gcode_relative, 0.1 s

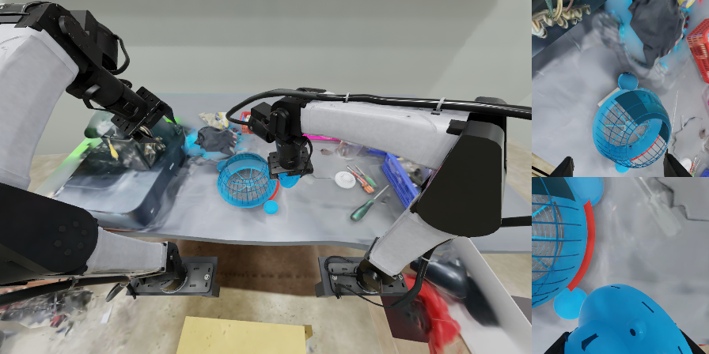R 253 -58 151, 23 -15 -96, 7 -98 17, 70. L 298 280 277, 43 -12 -90, 68 -61 41, 60. Camera -76 17 564, 61 -1 -79, 0 -100 1

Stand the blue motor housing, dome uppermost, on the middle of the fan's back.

T1 G91 G1 X3.5 Y7.3 Z2.4 A0.0 B0.0 C0.0 S58.7
T2 G91 G1 X0.0 Y0.0 Z0.0 A0.0 B0.0 C0.0 S60.2
